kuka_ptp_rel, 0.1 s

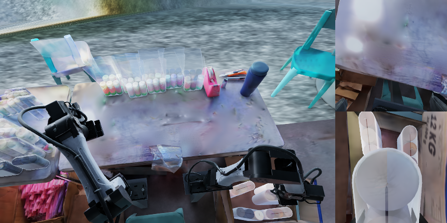R joints -106 106 50 -19 -2 -11, -86 -532 -21, -3 -27 -96, -100 8 1, 48. L joints 30 64 81 -85 7 14, 193 291 272, 40 10 -91, 25 -97 1, 91. Camera -148 -11 941, 52 -3 -85, -10 -99 -3

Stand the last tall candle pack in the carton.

R: PTP_REL {A1 0.04, A2 1.10, A3 -0.92, A4 1.63, A5 0.14, A6 0.01}
R: GRIP(5.5)
L: GRIP(91.8)
